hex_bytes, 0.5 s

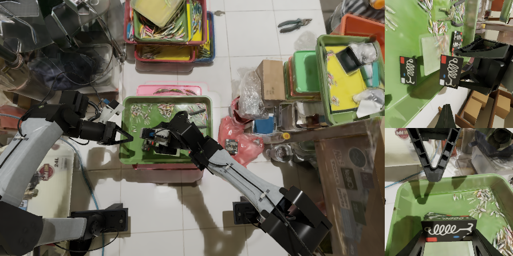R -120 627 77, -82 56 15, 15 -5 99, 58. L -196 597 69, 81 57 -12, 57 -82 -2, 0. Camera 726, 3 98 17, 100 -3 0

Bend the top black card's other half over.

7987C79C87E68D58146827FB8165D77FF8037FEFFF
